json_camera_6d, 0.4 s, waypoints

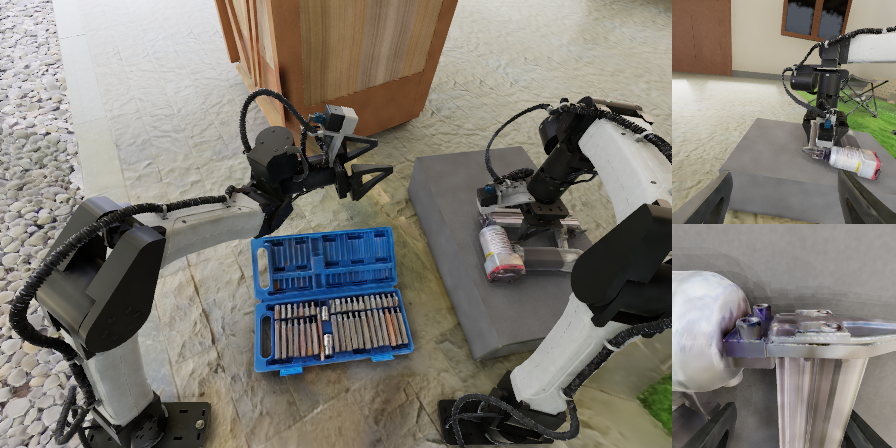R 377 -3 644, -6 62 78, -1 -78 62, 69. L 76 -121 554, 96 -25 9, 25 74 -62, 75. Camera 684, 4 -55 -84
{"right": {"position": [0.377, -0.003, 0.644], "rotation": [-0.998, -0.028, -0.053, -0.011, -0.785, 0.620], "gripper": 0.069}, "left": {"position": [0.076, -0.121, 0.554], "rotation": [-0.093, -0.620, -0.779, 0.249, 0.743, -0.621], "gripper": 0.075}}

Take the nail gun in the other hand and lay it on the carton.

{"right": {"position": [0.382, -0.035, 0.623], "rotation": [-0.999, -0.014, -0.034, -0.006, -0.855, 0.519], "gripper": 0.070}, "left": {"position": [0.076, -0.120, 0.554], "rotation": [-0.093, -0.621, -0.779, 0.249, 0.743, -0.622], "gripper": 0.074}}
